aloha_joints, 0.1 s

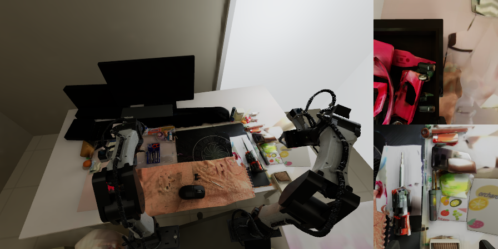R joints -44 88 87 -69 -22 -45, 286 -396 217, 49 5 -87, 9 -100 -1, 67. L joints 7 98 77 -72 -31 -94, 281 332 125, -11 51 -85, 98 18 -2, 2. Camera -49 63 804, 62 -4 -79, -9 -100 -2
[0.120, 1.709, 1.340, -1.259, -0.549, -1.641, 0.02, -0.765, 1.535, 1.514, -1.200, -0.386, -0.781, 0.71]

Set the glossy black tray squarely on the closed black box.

[0.193, 1.697, 1.314, -1.185, -0.547, -1.543, 0.00, -0.765, 1.535, 1.514, -1.200, -0.386, -0.781, 0.70]
